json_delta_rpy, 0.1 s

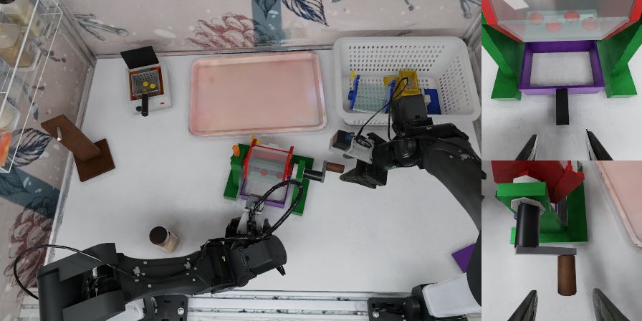R 313 -169 118, 13 60 -79, 97 -23 -2, 54. L 197 46 57, 71 -18 -68, -24 -97 0, 45. Camera -11 7 905, 40 8 -91, 2 -100 -8

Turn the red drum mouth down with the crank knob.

{"right": {"position": {"x": 1.5, "y": 4.8, "z": -5.1}}, "left": {"position": {"x": -0.7, "y": -0.2, "z": 0.3}, "grip": 0.49}}
